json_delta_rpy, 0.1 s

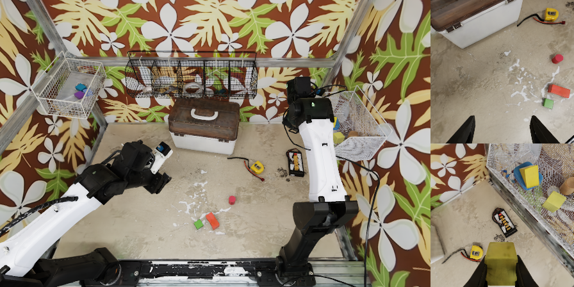R 401 -364 355, 49 -44 -75, -63 -77 3, 29. L 262 122 261, 53 -33 -78, -61 -79 -9, 57. Camera -108 -60 898, 62 0 -78, 0 -100 0

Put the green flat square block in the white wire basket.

{"right": {"position": {"x": 1.5, "y": -5.1, "z": 1.9}, "rotation": {"roll": -0.2, "pitch": -0.4, "yaw": -1.1}, "grip": 0.00}, "left": {"position": {"x": -5.0, "y": -5.5, "z": -6.7}, "rotation": {"roll": 0.6, "pitch": 0.8, "yaw": -0.8}, "grip": 0.60}}
